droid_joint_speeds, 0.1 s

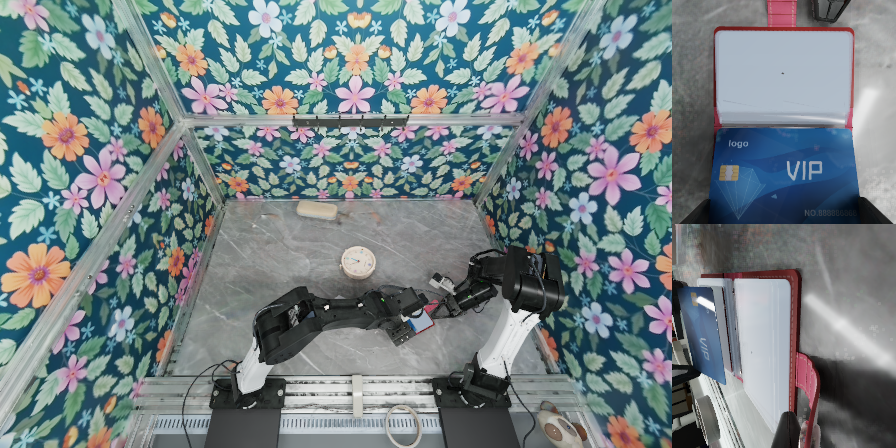R joints -18 117 56 -65 -41 -56, 214 -263 17, -23 76 -60, 27 -55 -79, 0. L joints -68 117 79 -26 -2 -4, 183 -129 45, 20 -38 -90, -90 -44 -1, 84. Camera -110 62 911, 62 0 -78, 0 -100 0

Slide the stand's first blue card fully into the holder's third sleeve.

[0.01, 0.03, -0.02, 0.06, -0.01, 0.02, 1.00, 0.00, 0.10, 0.14, -0.06, 0.00, 0.00, 0.32]
